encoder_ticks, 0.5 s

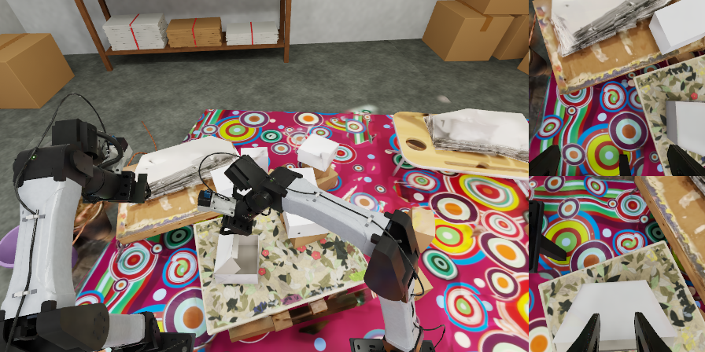R joints 54 114 109 -52 -21 -29, 249 129 420, 1 61 -79, 100 -2 0, 31. L joints 14 76 97 -83 7 11, 274 355 527, 48 -1 -87, 1 -100 1, 92. Camera -128 1 1026, 68 3 -73, 3 -100 -2
2658,3347,3285,1454,1813,1718,31,2204,2915,3155,1103,2128,2175,92

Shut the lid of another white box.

2660,3354,3255,1497,1793,1705,30,2204,2915,3155,1103,2128,2175,92
